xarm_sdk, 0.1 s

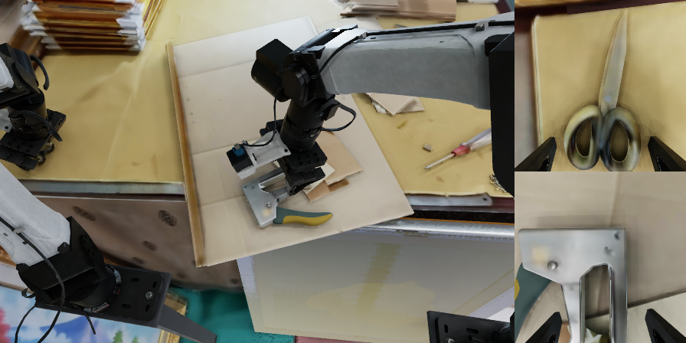R 239 38 47, -13 22 -97, 84 54 0, 78. L 256 573 19, -1 50 -86, 100 -3 -2, 87. Camera -72 1 562, 51 14 -85, 15 -99 -7
right.set_servo_cartesian([239.3, 37.5, 46.8, 179.8, -14.8, 122.5])
right.set_gripper_position(704)
left.set_servo_cartesian([255.7, 572.6, 19.3, -178.6, -30.1, 87.8])
left.set_gripper_position(783)

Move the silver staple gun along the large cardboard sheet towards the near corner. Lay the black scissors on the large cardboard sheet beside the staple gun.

right.set_servo_cartesian([233.1, 36.9, 32.3, 180.2, -14.7, 123.2])
right.set_gripper_position(697)
left.set_servo_cartesian([255.2, 573.7, 8.3, -179.0, -29.4, 86.7])
left.set_gripper_position(778)
